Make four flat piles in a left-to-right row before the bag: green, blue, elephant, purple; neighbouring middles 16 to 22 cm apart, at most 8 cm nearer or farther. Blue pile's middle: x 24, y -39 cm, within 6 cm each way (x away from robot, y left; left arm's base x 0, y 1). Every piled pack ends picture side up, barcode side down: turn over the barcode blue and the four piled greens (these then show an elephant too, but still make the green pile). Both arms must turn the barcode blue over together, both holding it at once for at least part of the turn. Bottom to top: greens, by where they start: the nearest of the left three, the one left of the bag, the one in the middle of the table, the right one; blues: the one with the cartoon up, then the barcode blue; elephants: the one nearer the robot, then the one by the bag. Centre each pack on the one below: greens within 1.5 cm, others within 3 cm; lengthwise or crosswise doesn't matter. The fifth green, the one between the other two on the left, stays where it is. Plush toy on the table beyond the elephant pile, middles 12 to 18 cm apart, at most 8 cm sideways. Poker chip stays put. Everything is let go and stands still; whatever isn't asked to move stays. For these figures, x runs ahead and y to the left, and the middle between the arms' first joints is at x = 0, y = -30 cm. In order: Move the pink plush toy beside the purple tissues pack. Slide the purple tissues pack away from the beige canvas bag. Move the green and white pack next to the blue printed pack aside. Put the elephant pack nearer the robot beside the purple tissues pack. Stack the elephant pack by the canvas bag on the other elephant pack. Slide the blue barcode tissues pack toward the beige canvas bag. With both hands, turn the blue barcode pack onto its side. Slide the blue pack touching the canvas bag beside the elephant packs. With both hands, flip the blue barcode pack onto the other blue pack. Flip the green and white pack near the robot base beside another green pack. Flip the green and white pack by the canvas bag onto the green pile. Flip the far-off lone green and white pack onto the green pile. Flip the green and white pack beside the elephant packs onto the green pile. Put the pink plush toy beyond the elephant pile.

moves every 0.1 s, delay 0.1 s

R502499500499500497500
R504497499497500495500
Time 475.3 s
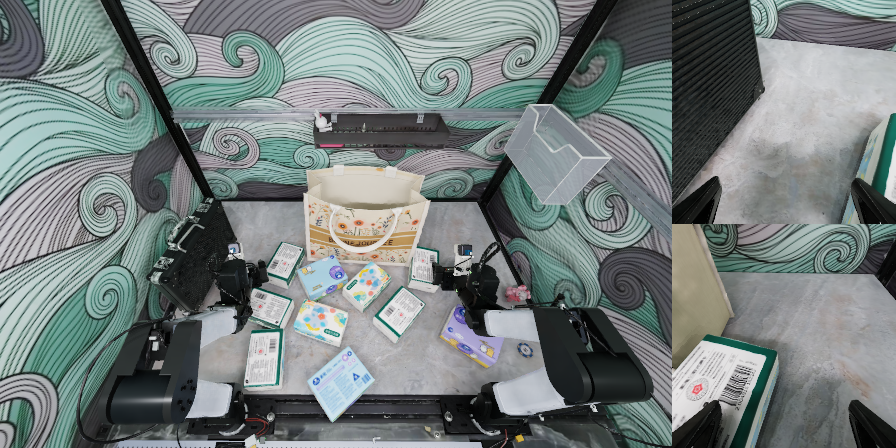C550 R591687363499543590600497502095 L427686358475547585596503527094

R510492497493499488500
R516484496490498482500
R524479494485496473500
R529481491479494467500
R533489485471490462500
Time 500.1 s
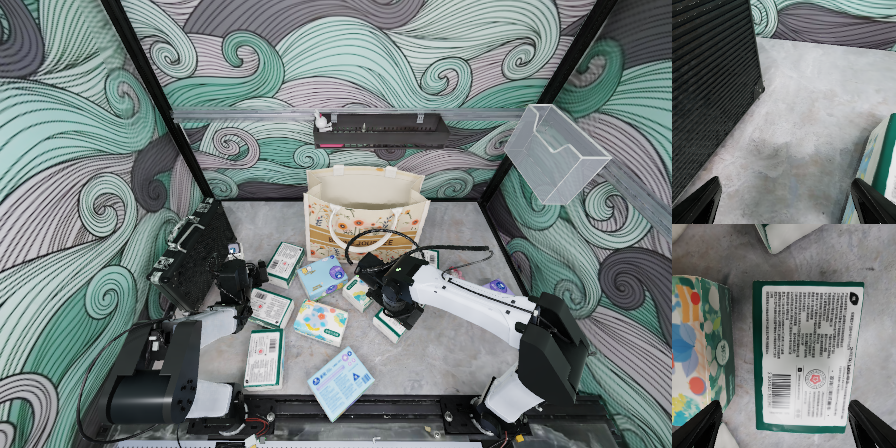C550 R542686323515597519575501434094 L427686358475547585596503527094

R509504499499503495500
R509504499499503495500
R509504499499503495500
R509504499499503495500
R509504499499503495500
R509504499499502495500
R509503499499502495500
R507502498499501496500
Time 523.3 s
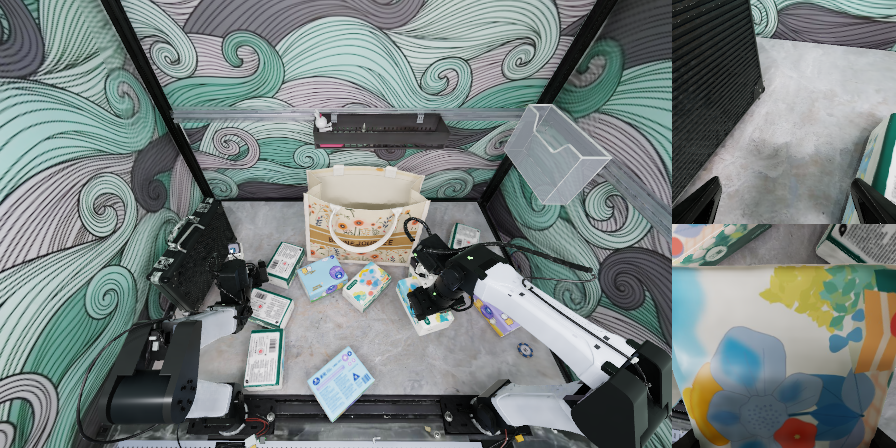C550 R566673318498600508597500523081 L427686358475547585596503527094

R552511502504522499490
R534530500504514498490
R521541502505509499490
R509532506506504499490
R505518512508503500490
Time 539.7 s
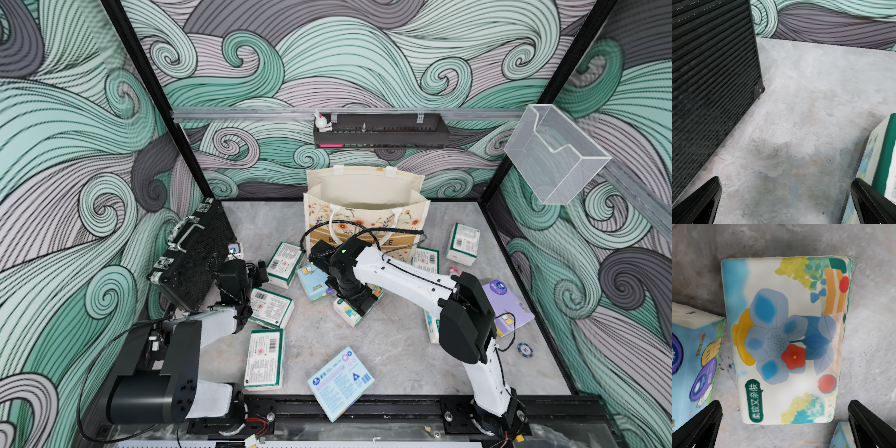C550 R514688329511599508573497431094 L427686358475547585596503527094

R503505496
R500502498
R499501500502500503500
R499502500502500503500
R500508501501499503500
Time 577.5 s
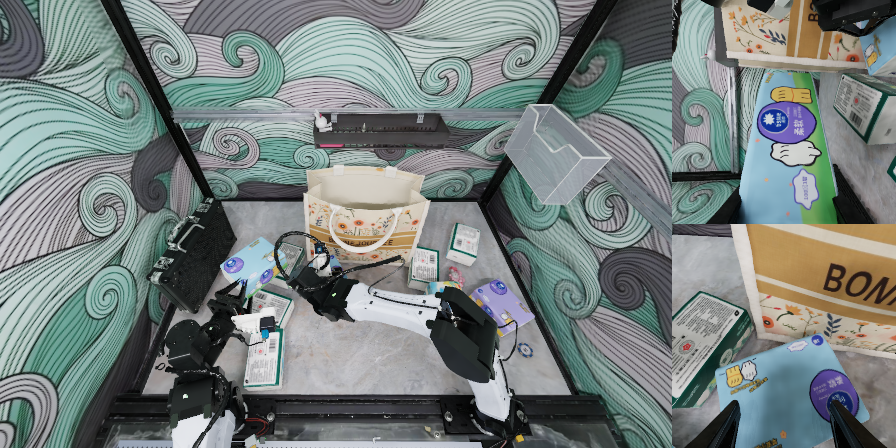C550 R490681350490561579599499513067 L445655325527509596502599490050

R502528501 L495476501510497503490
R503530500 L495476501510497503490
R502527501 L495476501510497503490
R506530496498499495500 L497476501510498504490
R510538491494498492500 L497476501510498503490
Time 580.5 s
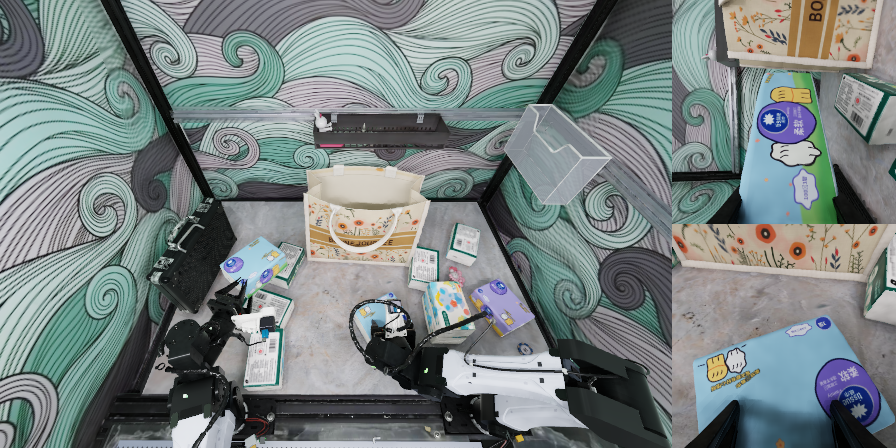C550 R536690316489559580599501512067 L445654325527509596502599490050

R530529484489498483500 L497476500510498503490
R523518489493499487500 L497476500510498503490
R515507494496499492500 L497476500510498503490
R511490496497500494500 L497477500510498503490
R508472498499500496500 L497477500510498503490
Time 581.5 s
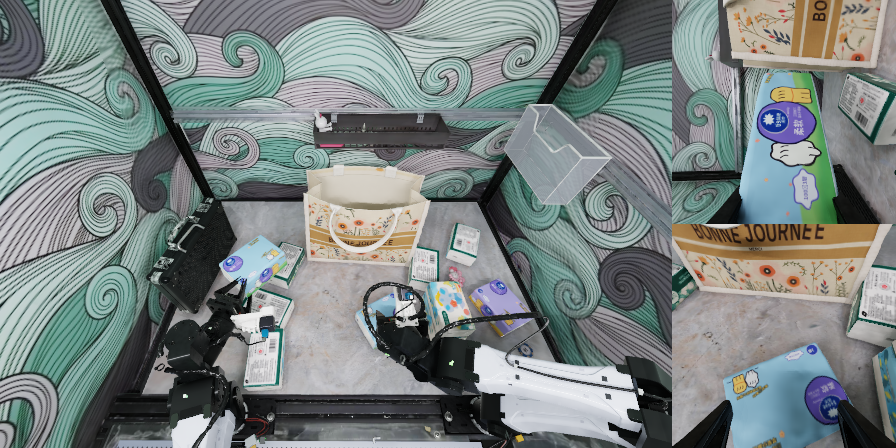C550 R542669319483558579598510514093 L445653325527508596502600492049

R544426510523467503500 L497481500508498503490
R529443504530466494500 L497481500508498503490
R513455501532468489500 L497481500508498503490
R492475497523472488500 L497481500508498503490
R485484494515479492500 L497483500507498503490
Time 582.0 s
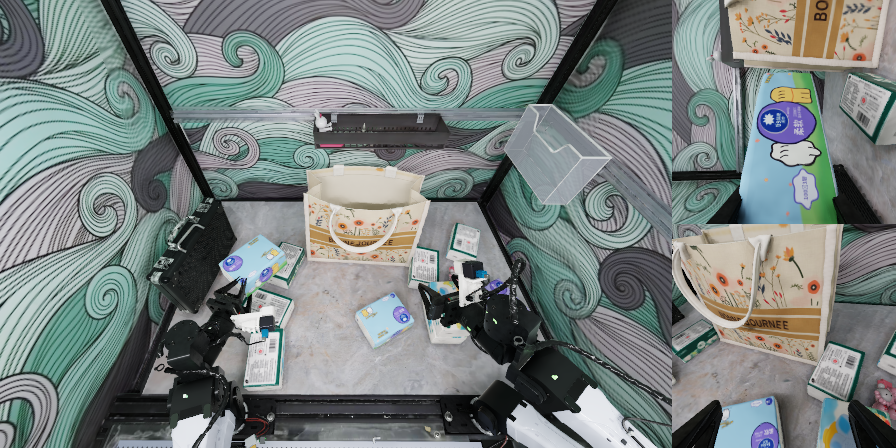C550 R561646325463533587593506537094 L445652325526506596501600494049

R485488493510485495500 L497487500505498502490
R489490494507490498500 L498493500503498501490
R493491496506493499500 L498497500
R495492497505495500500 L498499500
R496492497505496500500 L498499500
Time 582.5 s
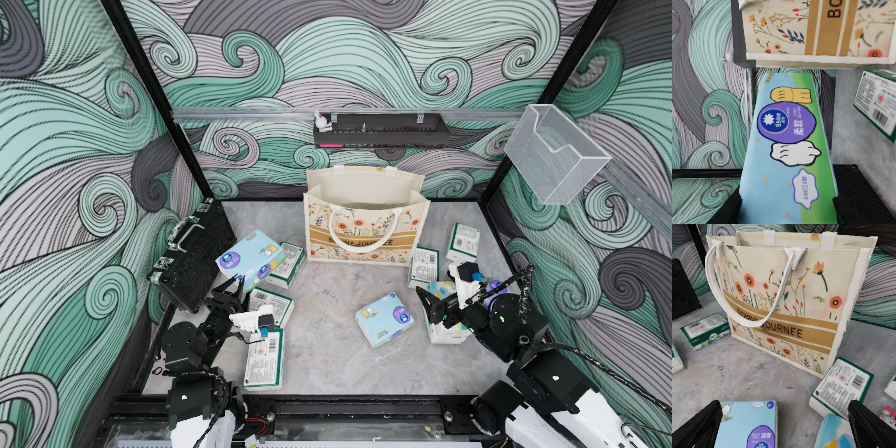C550 R558645324455531584588500547094 L445649325526502597499600498049

R497493497504497501500
R497493498504497501500
R498493498504497501500
R498493498504497501500
R498493498504497501500
R498493498504498501500
R498493498504498500500
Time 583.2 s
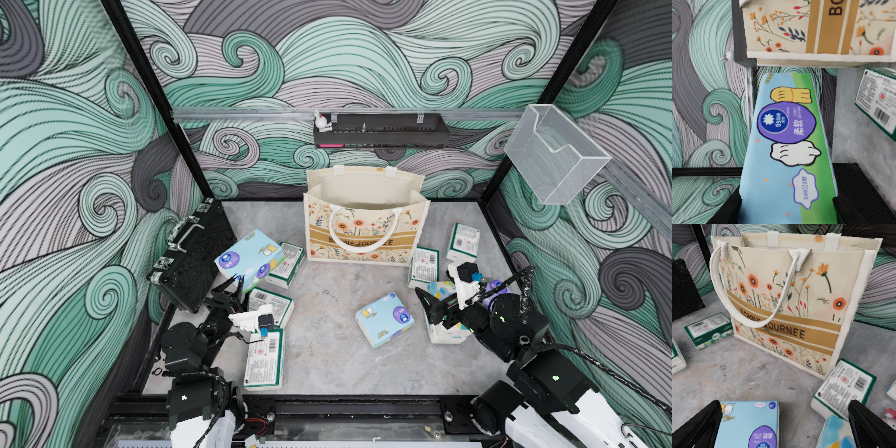C550 R557645324454530584588500548094 L445648325525502597499600498049

R499493498504498500500
R499493498504498501500
R498493498504498501500
R499493498504498501500
R499493498504498501500
R499493498504498501500
R499493498504498501500
R499493498504498500500
R499494499504498500500
R499495499503499500500
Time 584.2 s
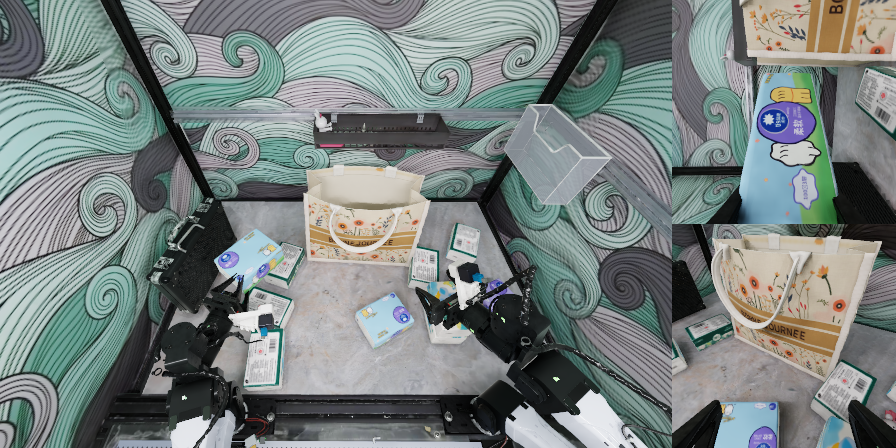C550 R557644324454530584588499548094 L445648325525502597499600499049

R499495499503499500500
R499495499503499501500
R499496499503498501500
R499496498503498501500 L499499499
R499496499 L499497498499501500490
R499495498 L498491495498502499490
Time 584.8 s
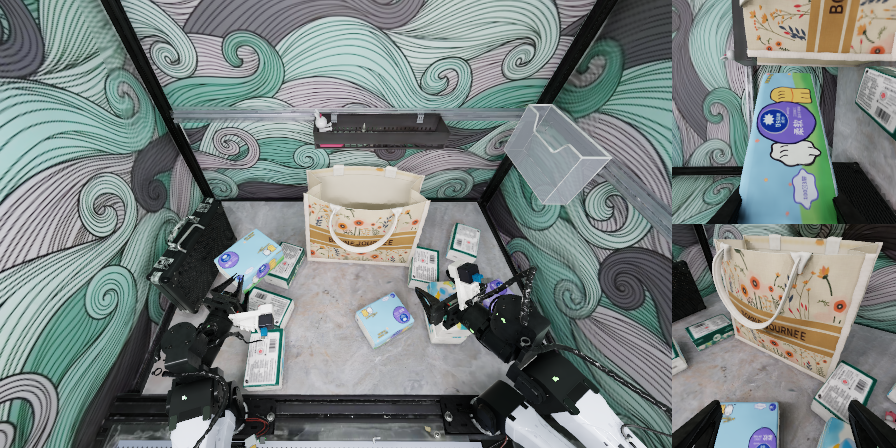C550 R557644324454529584587499548094 L444648325524501597499600499049

R499495499 L497487492497503498490
R499495499 L504486493496506498490
R499495499 L513489495494508497490
R499495499 L527494498492510497490
R499495499 L536498500490510497490
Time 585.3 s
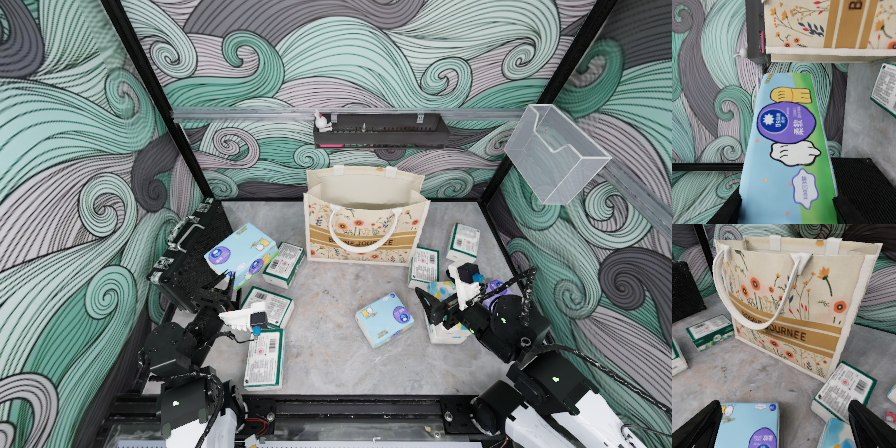C550 R557644324454529584587500549094 L445638322528500596499600500049

R499495499 L550505502489508497490
R499495499 L556511504489503498490
R499495499 L568521504490498500490
R499495498 L570525505492491502490
R499495499 L573526503497486502490
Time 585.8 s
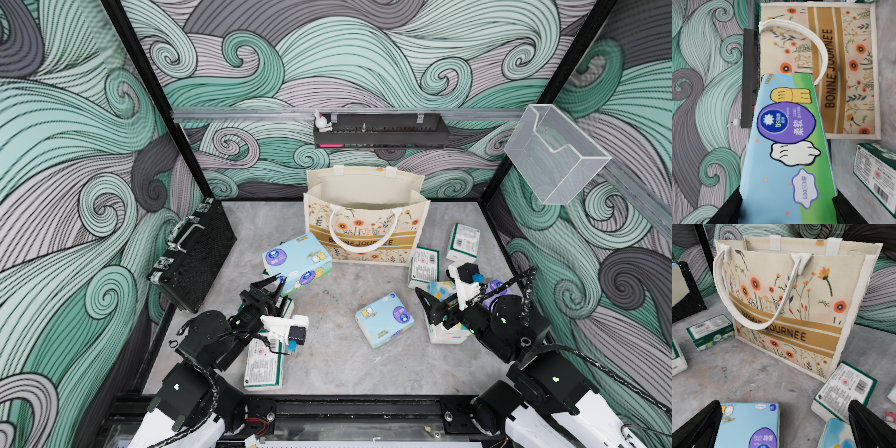C550 R557644324454529584587500549094 L482642317556513582494599488049

R499495499 L574525500501484499490
R499495499 L571522494505484495490
R499495499 L570517488507487491490
R499495499 L562508486507489487490
R499495499 L558499485507492484490
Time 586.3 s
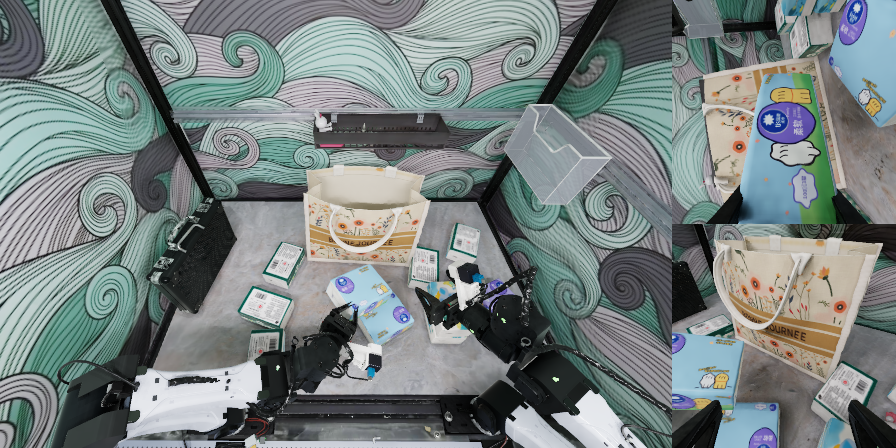C550 R557644324454529584587500549094 L517664311551523583478597487049

R499495499 L543506489505493483490
R499495499 L531522492504494486490
R499495499 L513530497502495490490
R499495499 L503528500501496492490
R500495499 L497512501501497492490
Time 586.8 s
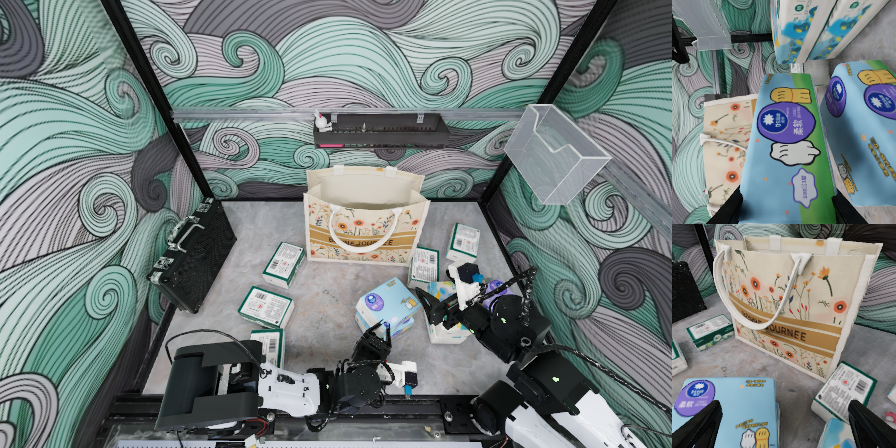C550 R557644324454529584587500549094 L532674307550515585487599491049

R500495499 L494506501501497493490
R500495499 L493505500500498496490
R499495499 L493507499
R499495499 L493510499
R499495499 L493512499
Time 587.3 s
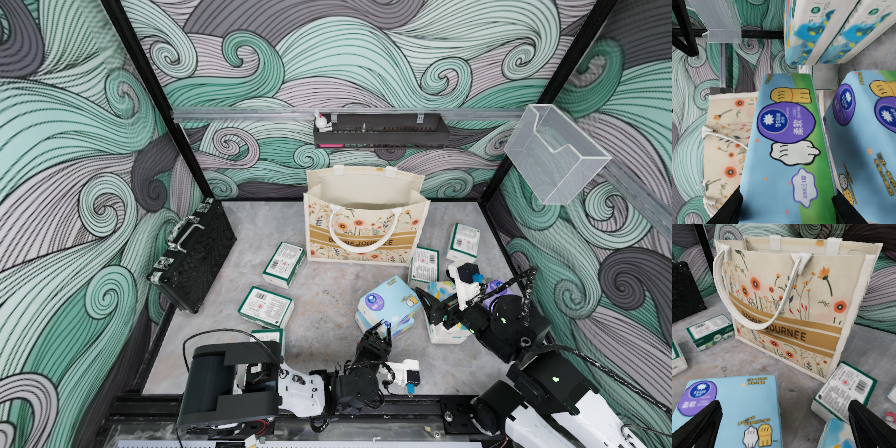C550 R557644324454529584587500549094 L532672308549510586495600492049

R500495499 L493513499500499503490
R500495499 L493513499500499503490
R499496499 L493513499499499503490
R499496499 L493513499499499504490
R499497499 L493513498499499504490
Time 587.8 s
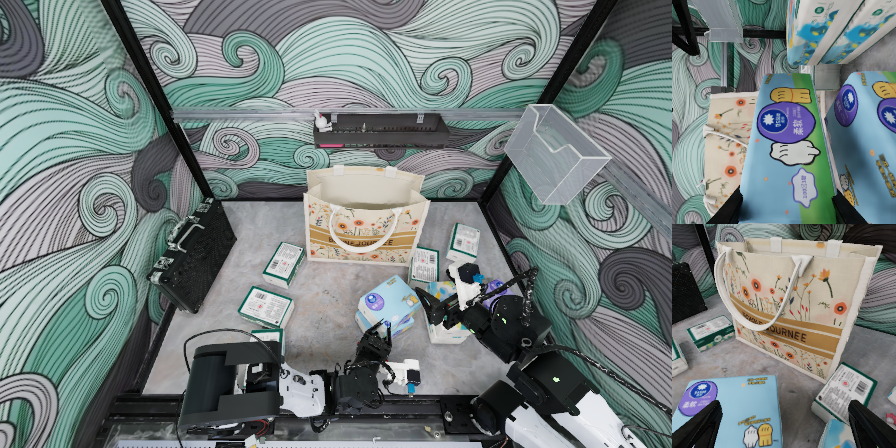C550 R557644324453528584587499549094 L532672308549509587496600492049

R499497499 L493513498499499504490
R499497499 L493513498499499504490
R500497499 L493513499499499504490
R500497499 L493513499499499504490
R500497499 L493513499499500504490
R499497499 L494512499499500503490
R499497499 L494512499499500503490
R499497499 L496510499
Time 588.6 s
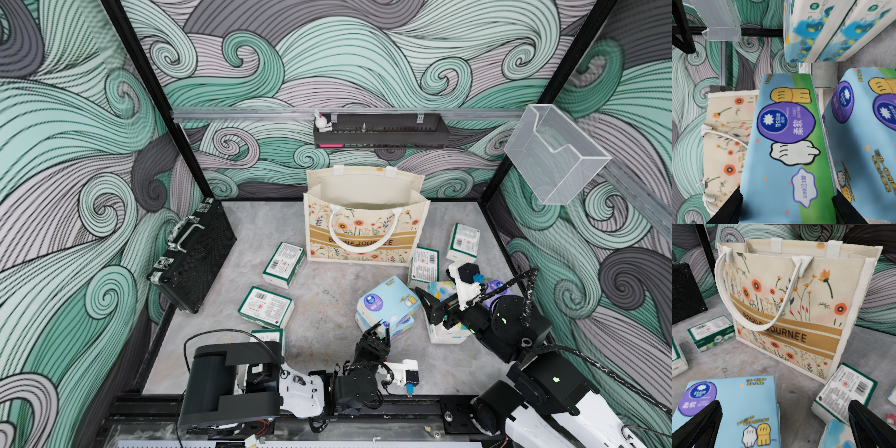C550 R557644324453528584587499549094 L532673308549510587495600492049

R500497499 L496510499
R500497499 L496510499
R500497499 L496510499
R500497499 L496510499
R500497499 L496509499
R499497499 L497507499
R499497499 L499503499
R499497499
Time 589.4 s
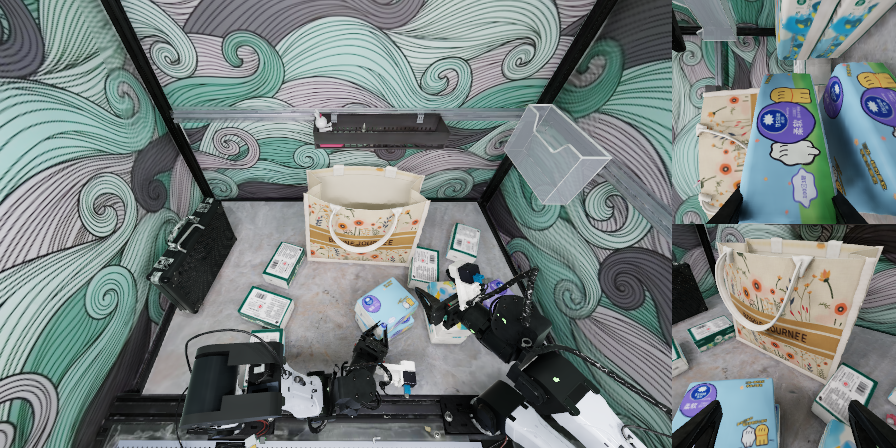C550 R557644324453528584587499549094 L531675307549511587493599491049

R499497499
R499497499 L501504499
R500498499 L502506499
R500498499 L503510499
R500498499 L505510499
L504510500
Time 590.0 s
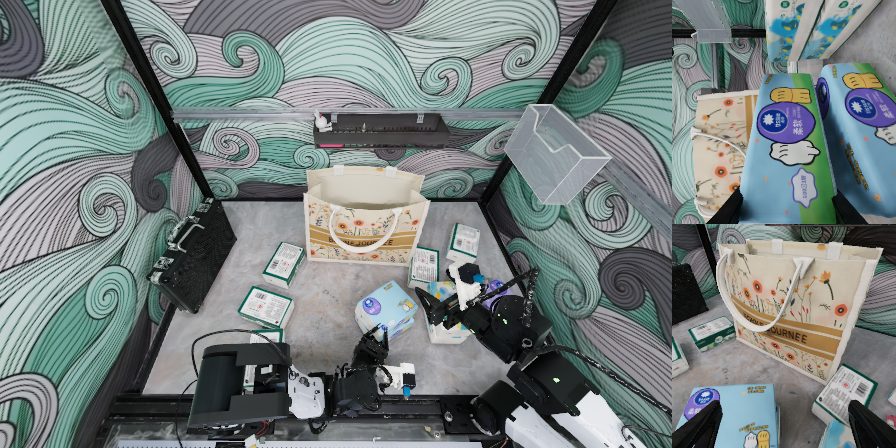C550 R557643324453527584587499549094 L531679307549513586490599490049

L504508500501499497490
L503509500
L503511500
L503509500
L502508499
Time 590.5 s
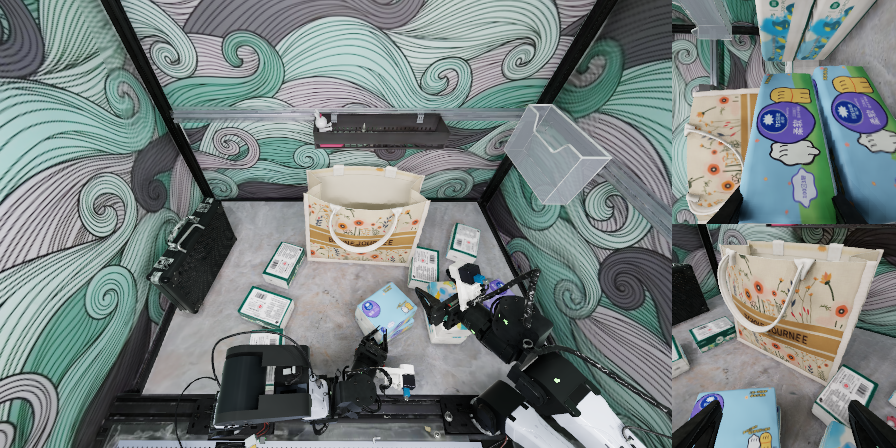C550 R557643323452527584587499550094 L531682307548510587495600491049

L502507499500501503535
L502507499500501503535
L502509499500501504530
L502515499500502507500
L502516499500502507500
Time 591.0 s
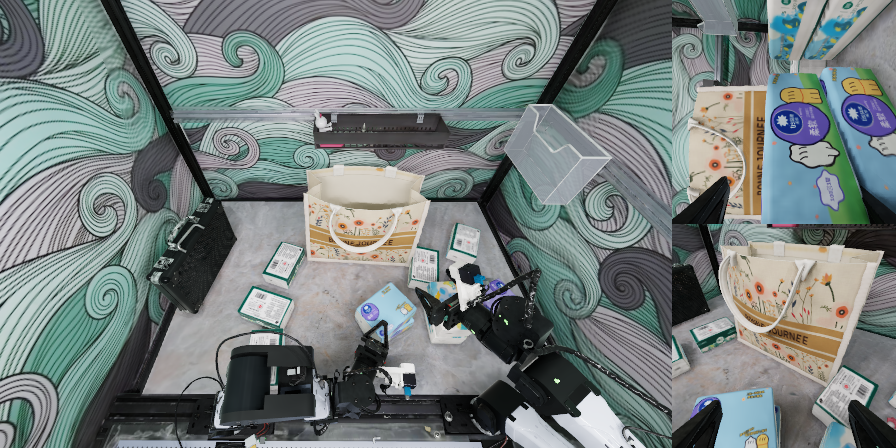C550 R557643323452527584587499550094 L531681307547508588499600492082

L502517499500502507500
L501517498500502508500
L500517497500502509500
L497516491499502509500
L493516485499502510500
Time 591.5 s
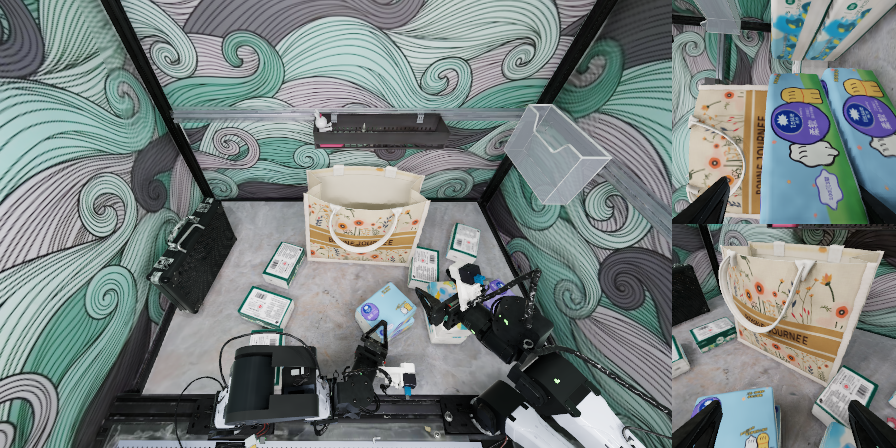C550 R557643323452527584587499550094 L531681307547506588501600492083

L488516477499502510500
L484515474499502509500
L483515475500501509500
L483515478500500509500
L486513485500500509500
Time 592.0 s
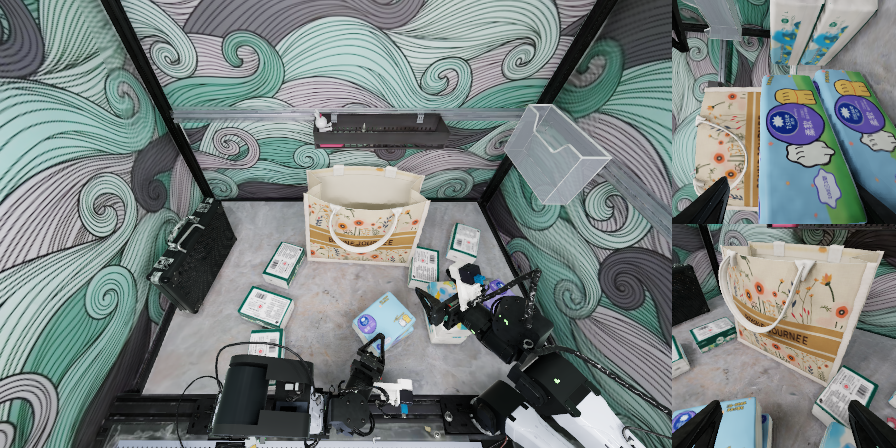C550 R557643323452527584587499550094 L528681298549507587501600492083

L488511491500500509500
L491501496500499509500
L492491497500499509500
L492481497500500508500
L492475498500500506500
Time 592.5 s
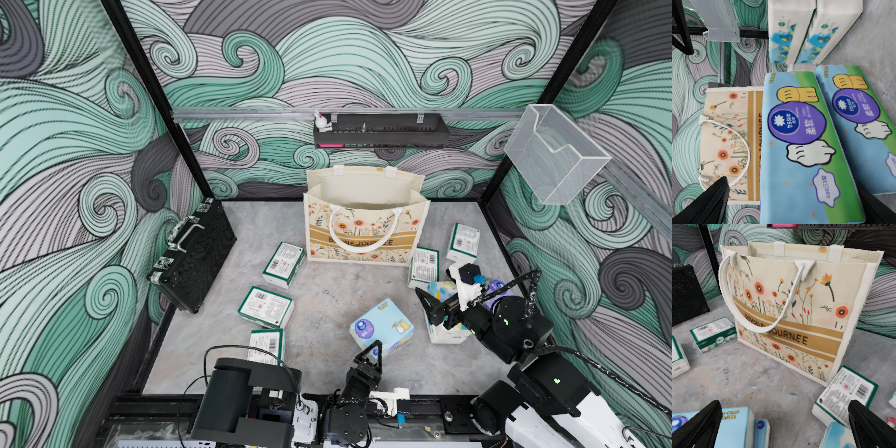C550 R557643323452527584587499550094 L526678294549509587497600491083

L488484500497498504510
L484495500494497504510
L476504501489496502506
L469508502486494500500
L459510503480491497500
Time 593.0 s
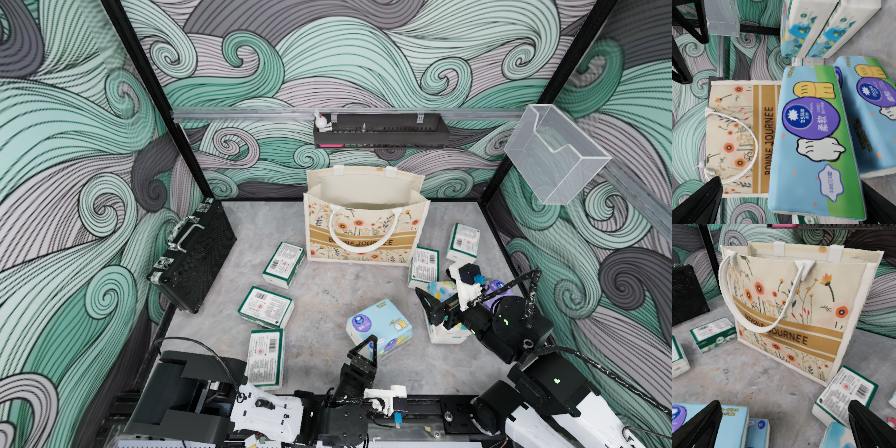C550 R557643323452527584587499550094 L521671294548515587501598482093

L451515503476488497500
L442518503469483496500
L438517503464479494500
L430518503459472491500
L420519502454465489500
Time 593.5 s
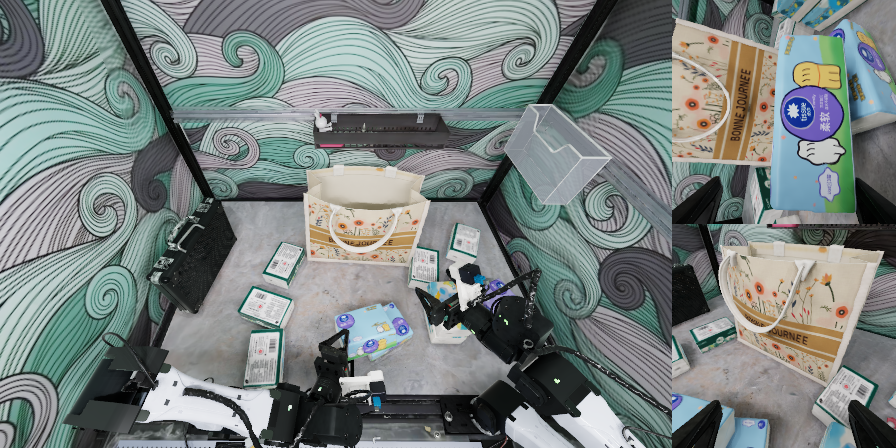C550 R557643323452527584587499550094 L505672294538539584521585451093

L413520503451457488500
L411520500450452487500
L414520496451449487500
L419518490451448487500
L428515486455448487500
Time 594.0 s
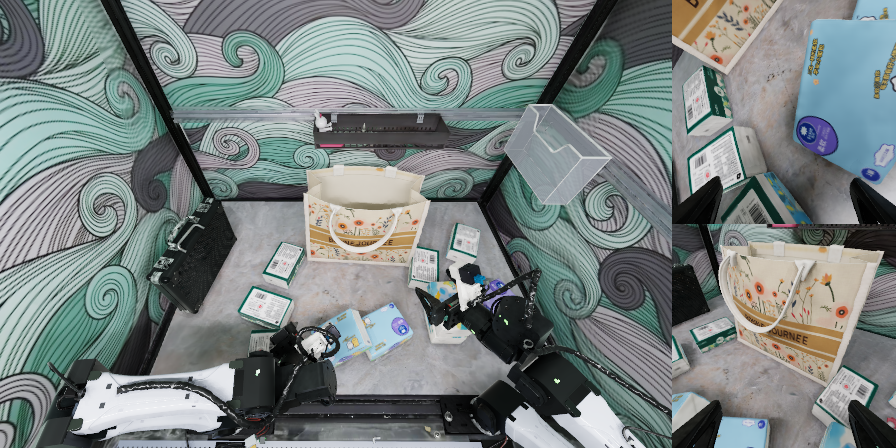C550 R557643323452527584587499550094 L477676298508577564574538445093

L436512483457450487500
L448510480462456488500
L457508479466461489500
L470510478472471490500
L478512480476478492500
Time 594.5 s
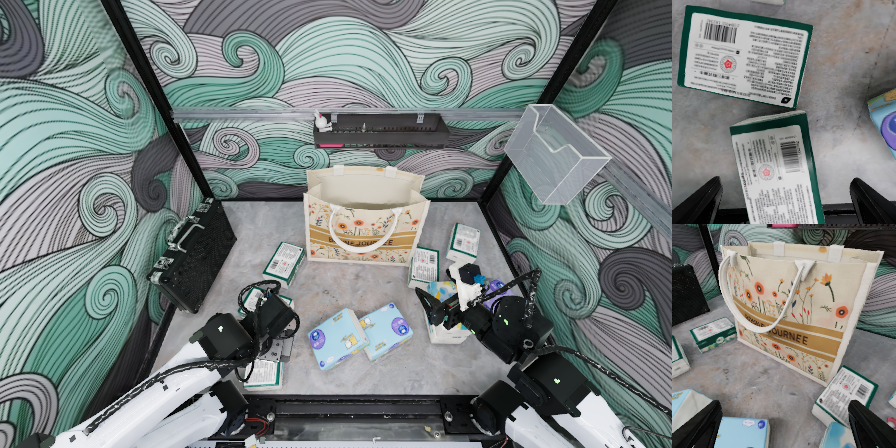C550 R557643323452527584587499550094 L456679298496596529600506496093

L487518483483487494500
L493522486488494496500
L497520487491500499500
L498514490494502500500
L498507493496502500500
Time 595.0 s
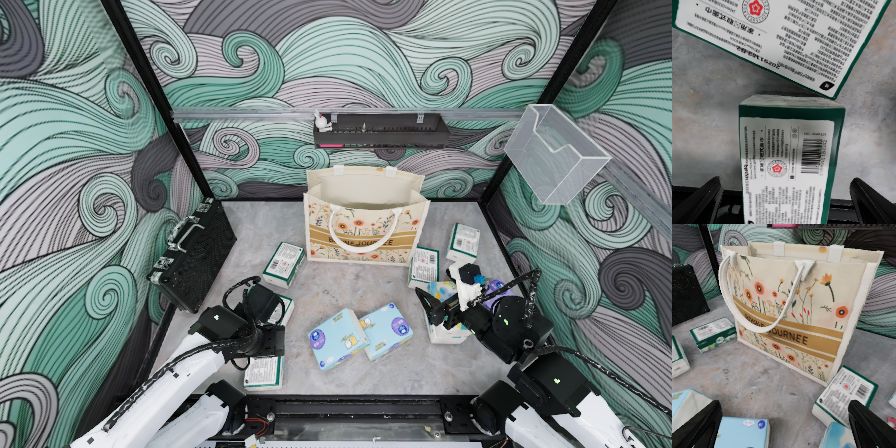C550 R557643323452527584587499550094 L454686296498598517600500510093

L497504492496502500500
L496503491495502501500
L495503490495502501500
L495503490495502502500
L495503489495502502500
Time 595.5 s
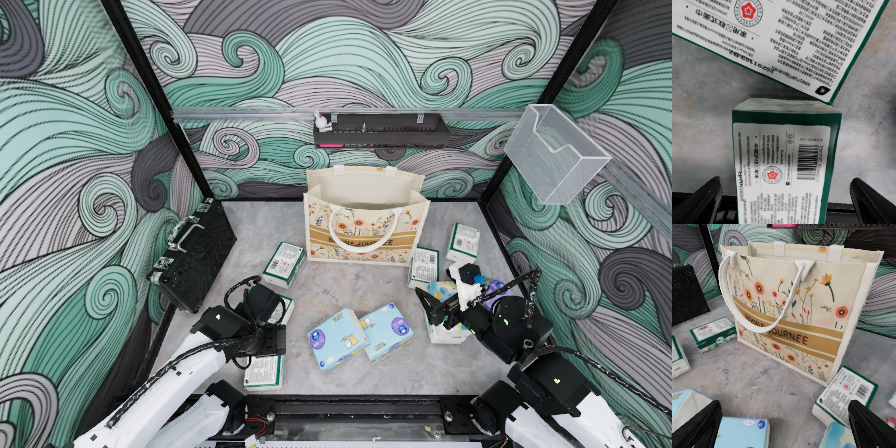C550 R557643323452527584587499550094 L454686296500598518600499510093

L495502489495502502500
L495502489495502502500
L495502489495502502500
L495502489495502502500
L495503489495502502500
L495502490495502502500
L496502491496502501500
L496502493497501501500
L496502494497501501500
L496502494
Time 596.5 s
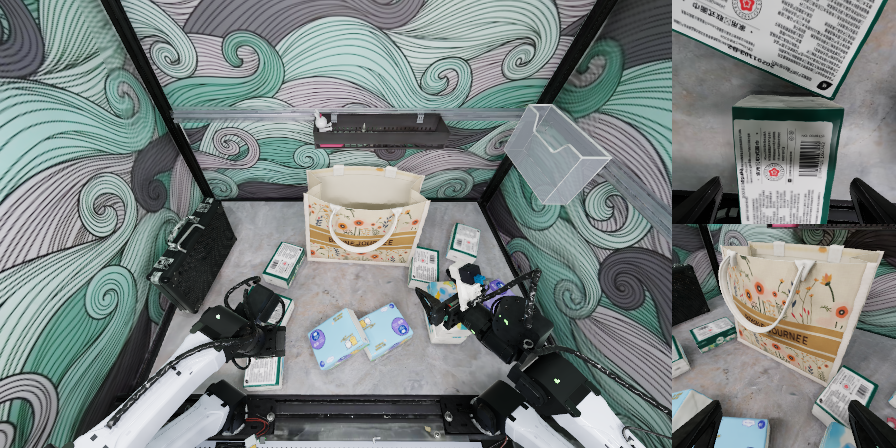C550 R557643323452527584587499550094 L454686295500599517600499508093

L497502494
L497502494
L497502494
L497502494
L497502494
L497502494
L497502494
L497501494
L498501496
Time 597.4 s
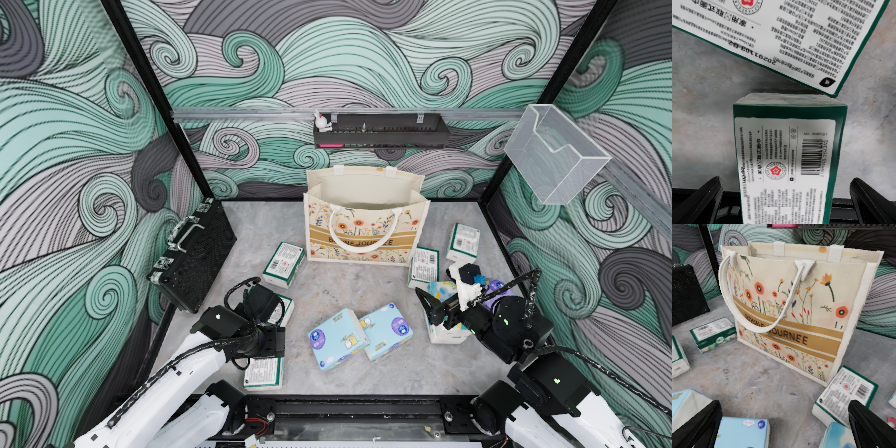C550 R557643323452527584587499550094 L454687294499599515600500508093

L499500498
hold
hold
hold
R497502499498498496460 L499498500
R494504498497496493460 L499496500
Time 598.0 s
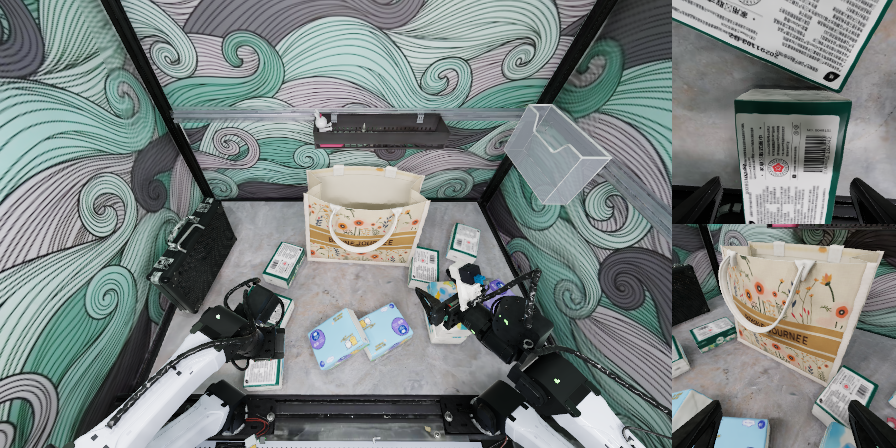C550 R557643323452527584587499550076 L453687294499599514600500508093

R486510496495491485471 L500493500
R480512494493486479492 L501489501
R470515490491477471495 L506484502502506497500
R466520486490471465500 L512479503504512494500
R460527482488462461500 L521478502506523490460
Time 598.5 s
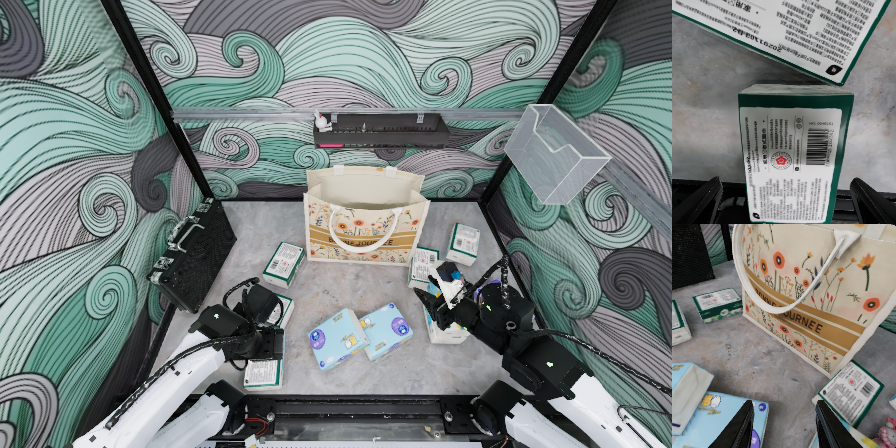C550 R549648323449548572574483565047 L454685293500599513600500504093

R458533478486456458500 L528479500508533487460
R458535475485451459500 L536482499512543485460
R459535472484448462500 L543485499516551483460
R463535470484447466500 L548493500521557481460
R466530469483447471500 L549503500523559481473
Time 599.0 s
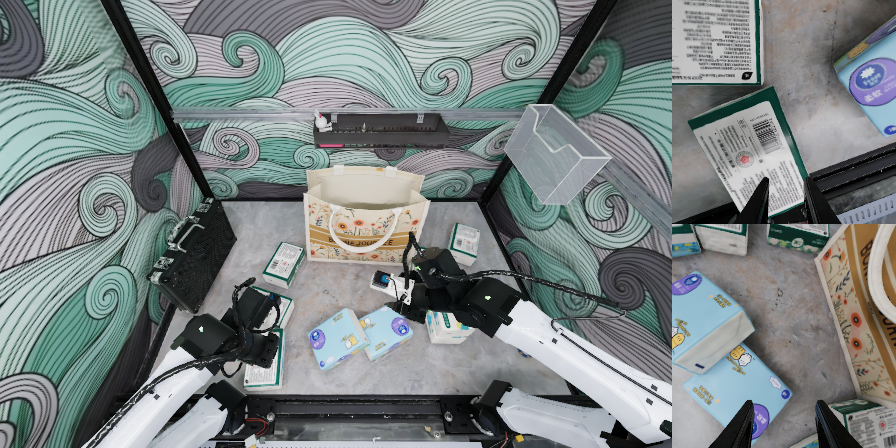C550 R529662320455584530516475595047 L464680292524595521589487456009

R471526470483452477500 L549511500526557482491
R477523470482456481500 L549511503529555481500
R486521471484465486500 L545508506528546482500
R492519473486472489500 L540505508526538484500
R499516476489482493500 L532496509521527486500
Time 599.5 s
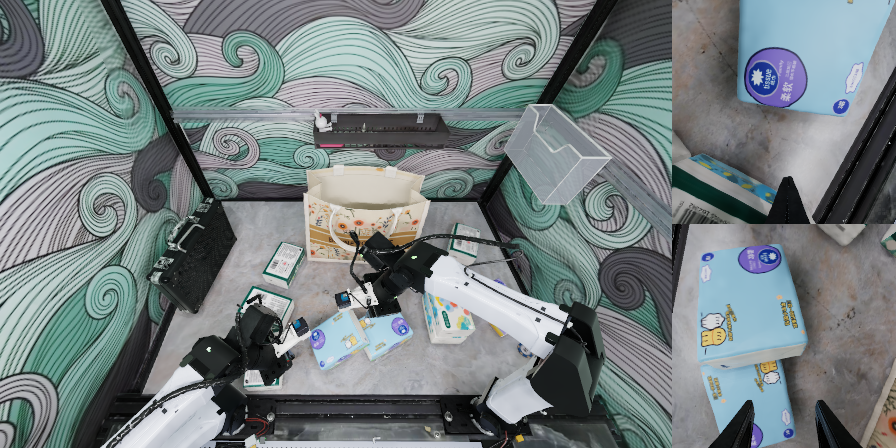C550 R517672316469595498466490593047 L476690289550585518547492412000

R501512480491489495500 L524491509516518489500
R502506483493493497500 L518487508511510491500
R502505485493495497500 L514488506508506493500
R502505485493496497500 L511491504505505494500
R502505485493497497500 L509492503504504495500
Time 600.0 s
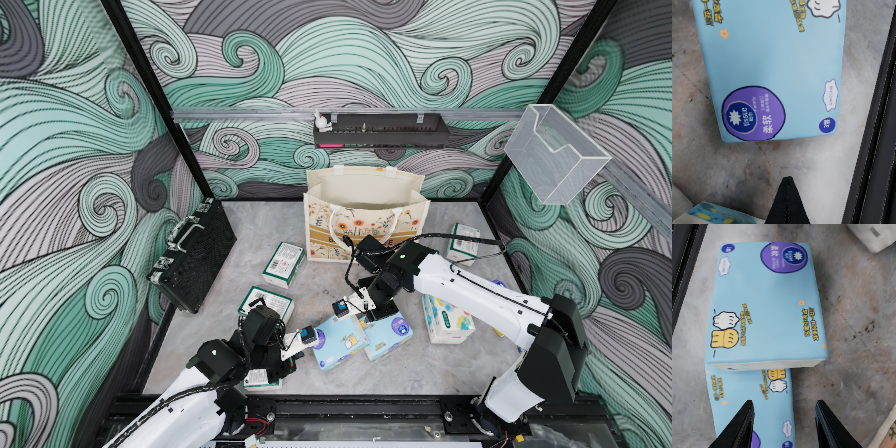C550 R517674314471596495459493591047 L480690291557580520535499406000

R502505485493497497500 L508493503503503495500
R502505485493497497500 L508494502503503496500
R503505485493497497500 L508494502503502496500
R503505486493497497500 L508494502503502496500
R503505486493497497500 L507494503502502496500
R503505486493497497500 L507493503502502496500
R503505486493497497500 L507493503503502496500
R503505486493497497500 L508493503502502496500
R503505486493498497500 L508493503502502496500
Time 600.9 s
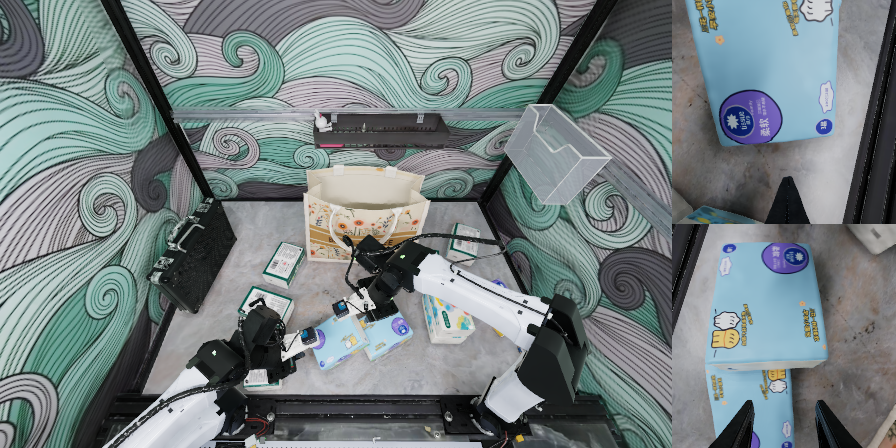C550 R517674314471596495458492591047 L480690291557579520533500406000

R503505486493498497500 L507493503502501496500
R503504487494498497500 L507493503502502496500
R502504488494498497500 L507493503502501496500
R502504489495498497500 L507493503502502496500
R502504489495498497500 L508493503502502496500
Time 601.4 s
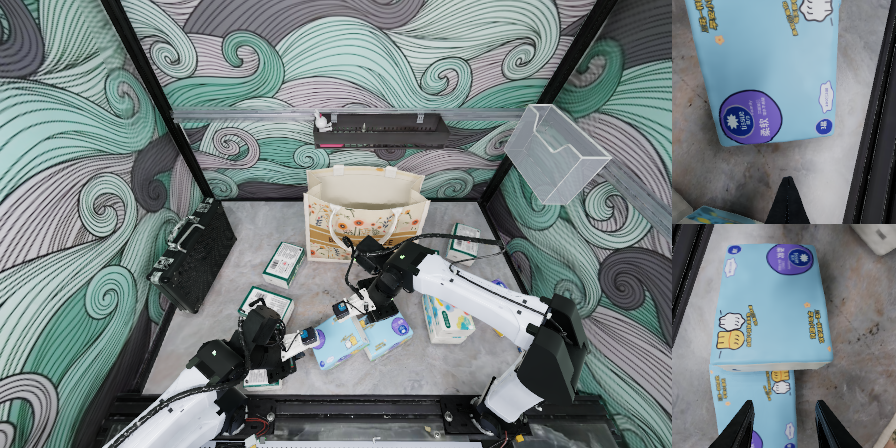C550 R517675313471596493458494590047 L480690291557579520533500406000

R502503490495498498500 L507493503502502496500
R502503490495498498500 L508493503502502496500
R503503490495499498500 L508493503502502496500
R503503491495499497500 L508493503502502496500
R503503491495499497500 L507493503502501496500
R503503491495499497500 L507493503502501496500
R503503491496499498500 L507494503502501496500
R502503491496499498500 L506494503502501496500
R502502492496499498500 L506494503502501496500
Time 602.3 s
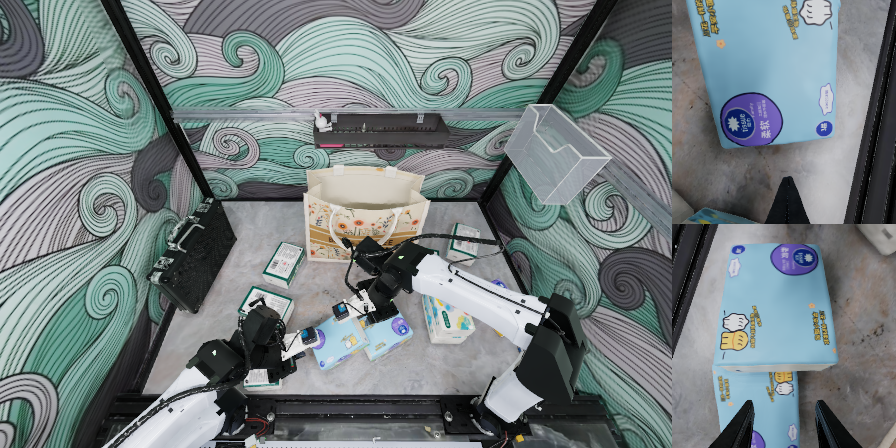C550 R517675313472596492457495590047 L481689291558579520533500405000

R502502492496499498500 L505495502501501497500
R502502493496499498500 L505495502501501497500
R501502493497499498500 L505495502502501497500
R501502494497499499500 L505495501502501497500
R501501494497499499500 L505495502502501497500
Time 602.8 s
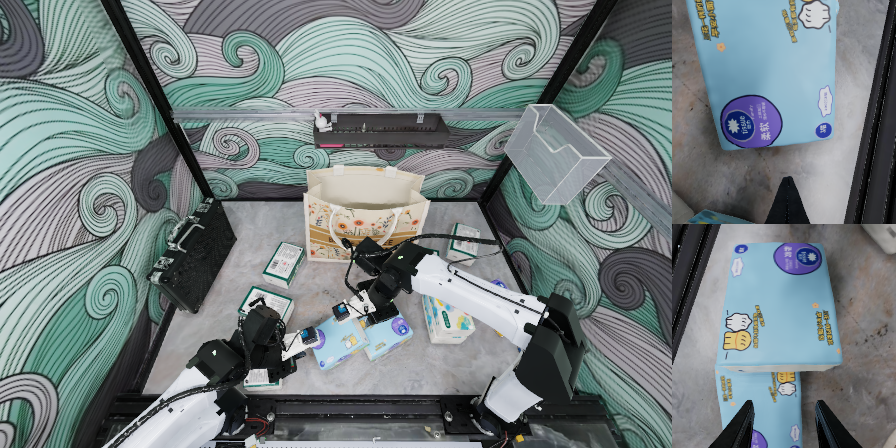C550 R517675312472596491457497590047 L481689291559579520532500405000

R501501494497499499500 L505495502501501497500
R501502495497499500500 L505498503504504498500
R501503495496499501500 L505499502506507499500
R500505495495499505500 L506505503512516502500
R500508495493500508500 L506509503516522504500
R499509495492500511500 L507513504521528506500
R498505497493500513500 L508513505524532506500
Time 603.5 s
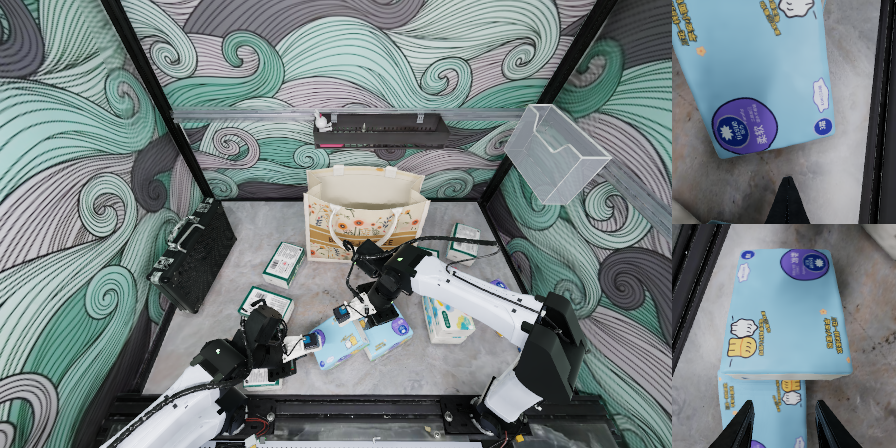C550 R517679311469594485457500590047 L481693291558580518516511402000

R495501498495500514500 L508511507524530505500
R494498497496499514500 L507509508523528505500
R493495497497499512500 L509505509518520503500
R493495496499499509500 L511502509514514501500
R491496495499499506500 L513500510509508500500
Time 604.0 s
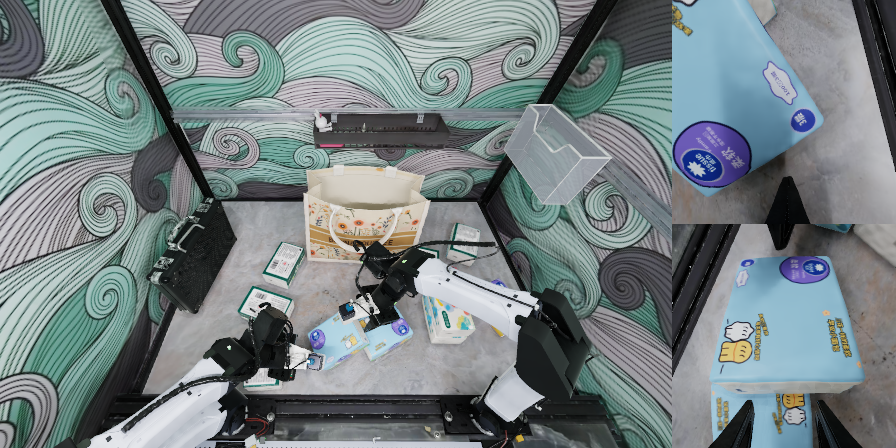C550 R516681311458589480458500591047 L483697292557580516485530406000

R491499494500500504500 L515500510507504499500
R492499494499500503500 L515499511505501499500
R493501492 L515497511505500498500
R493500491498500502500 L516490514506499495500
R494500490497500503500 L518482517507499492500
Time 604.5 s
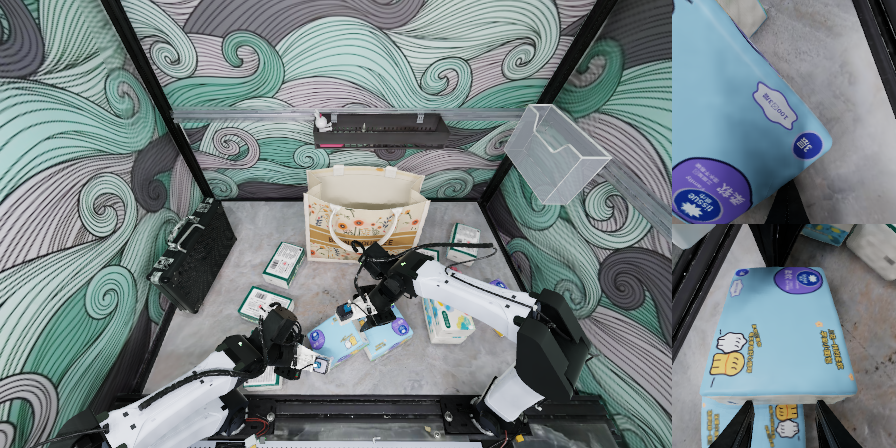C550 R514682311456588481457498590047 L486700293556581516479532408000

R493500488496499503500 L521475520509499489500
R492499487495498503500 L524469522511500487500
R492499487495498503500 L524469521511500487500
R493498487495498503500 L523470520510500488500
R493498487495498503500 L522469520510500488500
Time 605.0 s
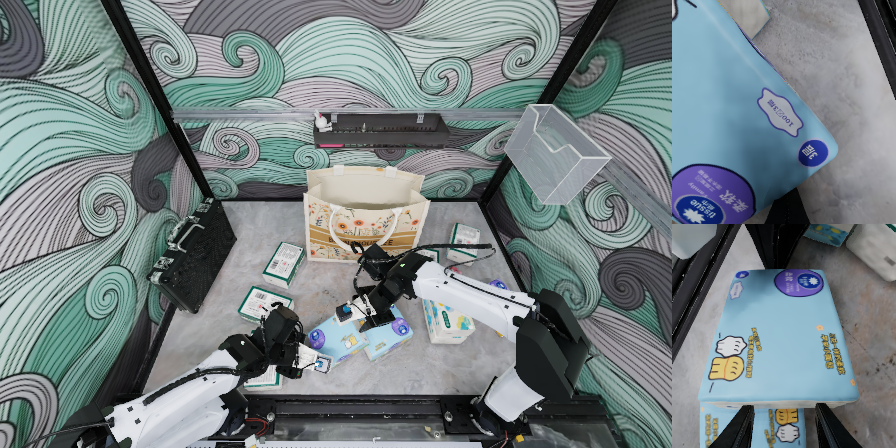C550 R513682311455587481457498590047 L487700294557581516479533408000

R493497488495498503500 L522468520510500488500
R494495488496498504500 L522464519510500488500
R495493489496498504500 L521459519510500488500
R496490490496498504500 L521454519509500488500
R497488490496498505500 L521449519510500488500
R498484492496498505500 L522445519510500488500
R498481492496497506500 L522443519510500488500
R497478492497497507500 L522442518510500488500
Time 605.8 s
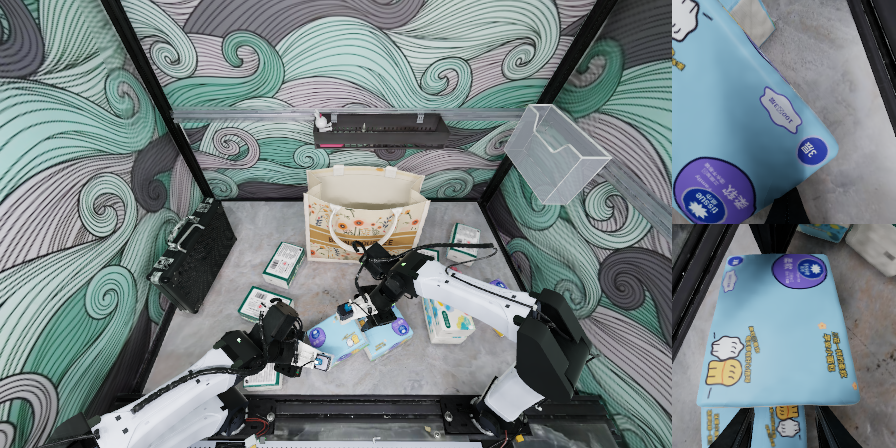C550 R515682311456588481459499591047 L487693294556581516479533408000

R495476492497496508500 L521443517509500489500
R493474491498496509500 L521445517509499489500
R491473492498496509500 L521447517509499489500
R490474491498496510500 L520451516509499489500
R489475491498496510500 L520454516509499489500
